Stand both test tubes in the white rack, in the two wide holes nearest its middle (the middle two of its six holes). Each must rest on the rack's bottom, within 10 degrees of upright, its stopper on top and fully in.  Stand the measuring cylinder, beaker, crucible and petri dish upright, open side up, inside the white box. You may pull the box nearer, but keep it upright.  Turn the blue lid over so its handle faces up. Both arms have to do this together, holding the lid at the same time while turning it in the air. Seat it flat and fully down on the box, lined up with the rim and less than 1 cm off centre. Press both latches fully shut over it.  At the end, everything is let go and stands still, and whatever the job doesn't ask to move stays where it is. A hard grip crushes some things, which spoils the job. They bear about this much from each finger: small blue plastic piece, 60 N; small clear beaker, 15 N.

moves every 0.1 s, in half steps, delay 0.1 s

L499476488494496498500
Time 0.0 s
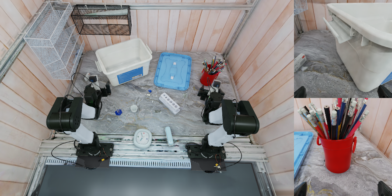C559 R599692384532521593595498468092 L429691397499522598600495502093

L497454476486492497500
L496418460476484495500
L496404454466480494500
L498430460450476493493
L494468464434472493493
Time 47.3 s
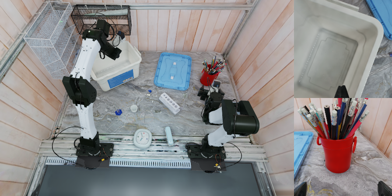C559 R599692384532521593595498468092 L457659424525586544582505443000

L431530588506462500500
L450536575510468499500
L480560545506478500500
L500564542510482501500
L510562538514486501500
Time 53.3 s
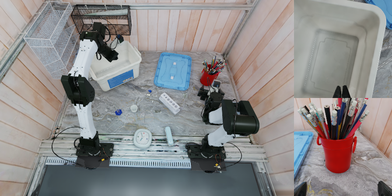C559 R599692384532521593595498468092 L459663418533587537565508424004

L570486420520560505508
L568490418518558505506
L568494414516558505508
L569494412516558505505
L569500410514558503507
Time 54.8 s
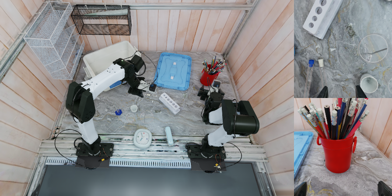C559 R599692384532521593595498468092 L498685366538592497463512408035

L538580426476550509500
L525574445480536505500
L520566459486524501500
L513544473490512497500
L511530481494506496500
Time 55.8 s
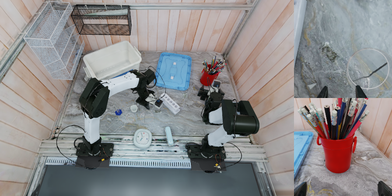C559 R599692384532521593595498468092 L507704357532593482441505420035

L493504490
L493504490
L493502490
L493502488494500504500
L493502488494500504500
L493502488494500504500
L493504488494500504500
L493502488
L493502490
L493502490
L493500490
L493500490
L493500490
L493500490
L493506484494500504500
L493514480494500504500
L495528478494500504500
L499538478494500504500
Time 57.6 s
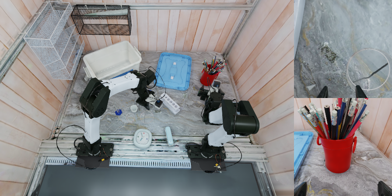C559 R599692384532521593595498468092 L506705357531593481440504420035

L501528484
L505528488
L505524490
L503526490
L501524490
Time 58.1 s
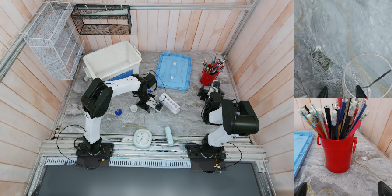C559 R599692384532521593595498468092 L507711355530593480439503420035

L501522490
L502520492
L501518490
L499516490
L500510494
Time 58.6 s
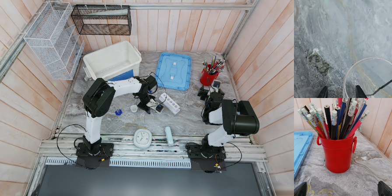C559 R599692384532521593595498468092 L508714355531593480440503420035

L500506496498498500500
L500504496498498500495
L500502496498498500495
L498502494498498502492
L496502492496498502492
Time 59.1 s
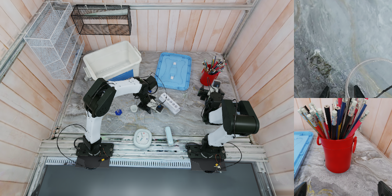C559 R599692384532521593595498468092 L508715355532593481440504420030

L496502492496498502492
L495502490496498502492
L495502490496498502492
L494502492496498502492
L496502492496498502493
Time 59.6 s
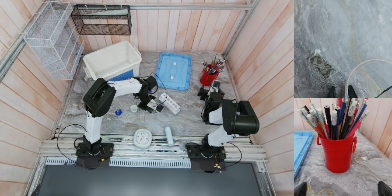C559 R599692384532521593595498468092 L508715355532593481440504420014

L496502492496498502494
L496502492496498502495
L496502492496498502495
L496502492
L496502492
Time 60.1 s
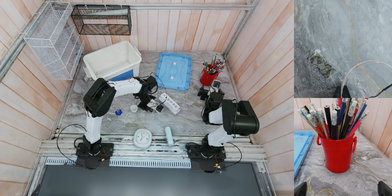C559 R599692384532521593595498468092 L508715355532593481440504420003

L496502492
L496502492
L496502492496500502506
L496502492
L496502492
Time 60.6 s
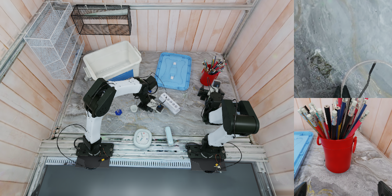C559 R599692384532521593595498468092 L508715355532593481440504420003

L496502492
L496502492
L496502492
L496502492
L496502492
L496502494
L496502496
L496502496
L496502498
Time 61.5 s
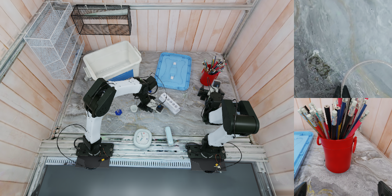C559 R599692384532521593595498468092 L508715354532593480440503420003

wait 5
L498478496
L498454494498500500500
L498430496
L508404506504500492500
L521398519511500485500
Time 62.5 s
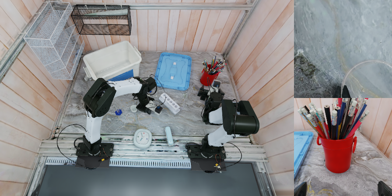C559 R599692384532521593595498468092 L505714351526593474440494420003

L525404521513500483500
L523444523513500485500
L523478527511500489500
L525484527513500487500
L525484527513500487500
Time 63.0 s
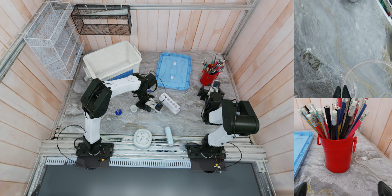C559 R599692384532521593595498468092 L505707351527593474440495420003

L525484527511500487500
L523482525511500489500
L523482525511500489500
L523482525511500489500
L523482525511500489500
L523482525511500489500
L523482525511500489500
L521484525511500489500
L519484521510500491500
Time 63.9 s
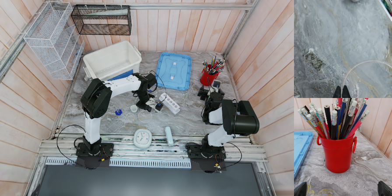C559 R599692384532521593595498468092 L506707352528593476440497420003

L515486517508500494500
L511488511506500494500
L509488512506500496500
L509490510506500496500
L507490510
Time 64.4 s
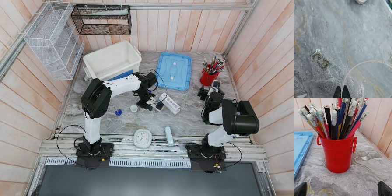C559 R599692384532521593595498468092 L507706353530593478440500420003

L507490510
L506490508
L506490508
L506490508
L506490508
L506490508
L506490508
L504490506
L504490504
L504492504
L502492504
L502492504
L502492504
L502492504
L502492504
L502492502
L502492502
L502492502
L502492502
L502492502
L500494500
